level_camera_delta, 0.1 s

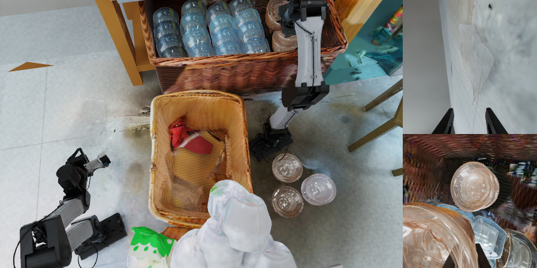R 310 697 717, 16 81 57, 29 51 -81, 20. L -490 991 322, -26 40 88, 12 92 -38, 40. Camera 1079, 0 92 38, 100 0 0

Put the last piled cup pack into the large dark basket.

R535514520506530498480 L500500500500500500501
